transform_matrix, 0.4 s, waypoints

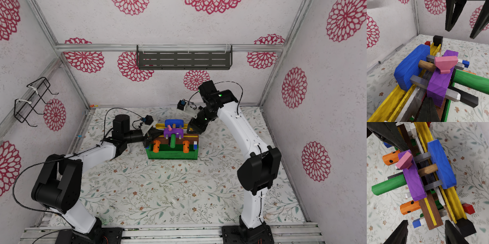R 381 -87 247, 18 49 -85, 92 -39 -3, 49. L 392 51 194, 35 -89 -29, -93 -36 -2, 0. Camera -117 -51 881, 64 0 -77, -1 -100 -1
right matrix: 0.347 0.920 0.183 0.381 0.782 -0.392 0.485 -0.087 0.518 -0.025 -0.855 0.247; gripper: 0.049
left matrix: 0.084 -0.932 0.352 0.392 -0.277 -0.362 -0.890 0.051 0.957 -0.022 -0.289 0.194; gripper: 0.000

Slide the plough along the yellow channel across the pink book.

right gripper: 0.050
left matrix: 0.110 -0.926 0.362 0.394 -0.275 -0.378 -0.884 0.038 0.955 -0.002 -0.296 0.191
